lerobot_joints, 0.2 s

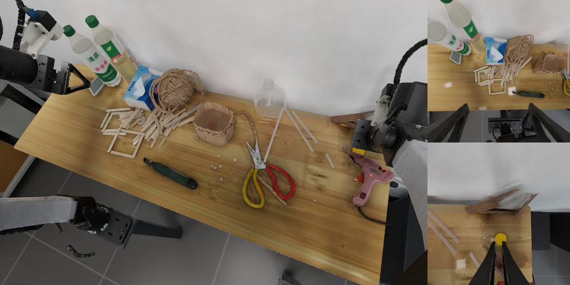R joints -2 101 67 -26 -1 -3, 428 -320 76, 50 0 -87, 2 -100 1, 12. L joints 13 78 97 -84 6 11, 276 352 292, 44 -2 -90, 0 -100 1, 93. Camera 91 -140 651, 33 29 -90, 35 -92 -17
{"right_j1.pos": -1.7, "right_j2.pos": 101.2, "right_j3.pos": 67.2, "right_j4.pos": -26.0, "right_j5.pos": -1.2, "right_j6.pos": -3.0, "right_grip.pos": 13, "left_j1.pos": 12.7, "left_j2.pos": 77.8, "left_j3.pos": 97.3, "left_j4.pos": -84.0, "left_j5.pos": 6.4, "left_j6.pos": 11.2, "left_grip.pos": 100}

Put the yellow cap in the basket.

{"right_j1.pos": -2.1, "right_j2.pos": 107.2, "right_j3.pos": 79.4, "right_j4.pos": -42.8, "right_j5.pos": -0.2, "right_j6.pos": -0.2, "right_grip.pos": 38, "left_j1.pos": 12.7, "left_j2.pos": 77.8, "left_j3.pos": 97.3, "left_j4.pos": -84.0, "left_j5.pos": 6.4, "left_j6.pos": 11.2, "left_grip.pos": 100}
